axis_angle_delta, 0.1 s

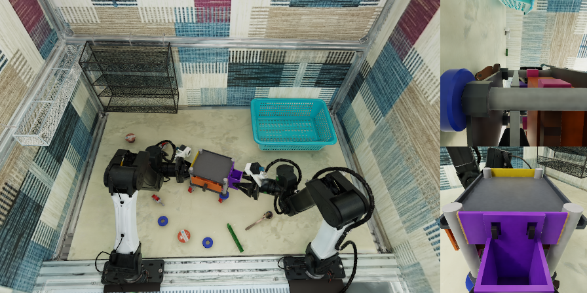R 292 -56 104, 34 92 -18, 93 -36 -5, 41. L 348 91 75, -5 -100 -2, 2 -2 100, 6. Camera -168 33 982, 57 -3 -82, -2 -100 1

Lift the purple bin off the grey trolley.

right position: -0.1 -0.7 0.0; rotation: 0.05 -0.12 -0.99 0.4; gripper: 3.1
left position: 0.0 0.0 0.0; rotation: 0.01 1.00 -0.06 0.1; gripper: 0.0
